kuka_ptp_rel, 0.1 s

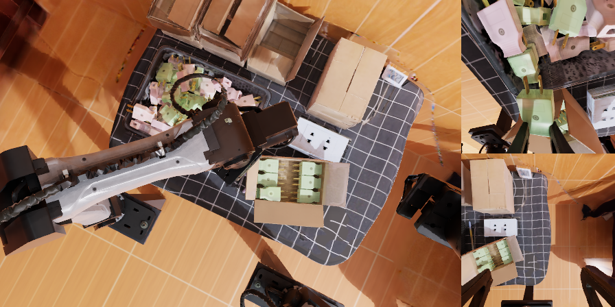R joints -12 77 97 -83 -6 -10, 278 -268 306, 47 2 -88, 1 -100 -1, 93. L joints -42 93 72 -64 6 -115, 216 12 114, -1 -14 -99, 96 -28 3, 24. Camera 149 -1 784, 11 6 -99, 45 -89 0

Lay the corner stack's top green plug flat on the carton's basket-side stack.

R: GRIP(93.2)
L: PTP_REL {A1 -1.61, A2 0.97, A3 1.55, A4 -0.81, A5 -1.80, A6 9.21}
L: GRIP(12.0)
